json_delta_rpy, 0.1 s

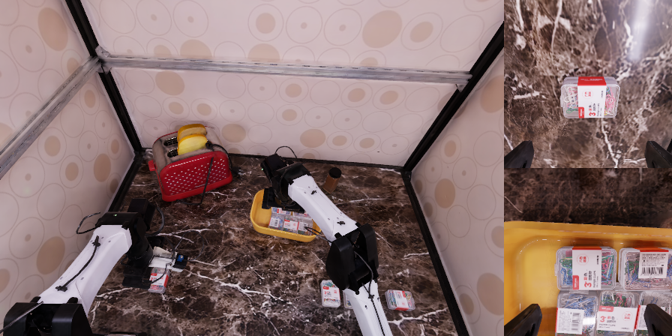R 461 -54 81, 28 -8 -96, -8 -100 6, 85. L 207 320 93, -3 1 -100, -100 0 3, 94. Camera -44 24 859, 65 4 -76, 8 -100 2

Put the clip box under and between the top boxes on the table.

{"right": {"position": {"x": 7.0, "y": 1.5, "z": -8.9}, "grip": 0.90}}
